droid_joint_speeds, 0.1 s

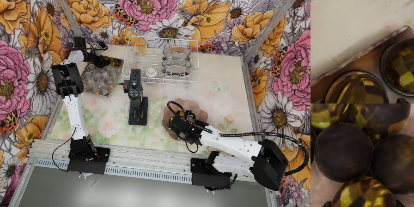R joints 59 67 36 -53 22 53, 147 -181 59, 37 -11 -92, 6 -99 14, 57. L joints 15 143 117 -35 36 45, 584 363 45, 53 -46 -71, -64 -77 2, 67. Camera -133 -23 895, 46 3 -89, 10 -99 2

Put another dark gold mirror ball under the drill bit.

[0.12, -0.11, 0.05, -0.09, 0.10, 0.04, 0.42, 0.04, -0.11, -0.01, -0.15, 0.11, 0.11, 0.26]
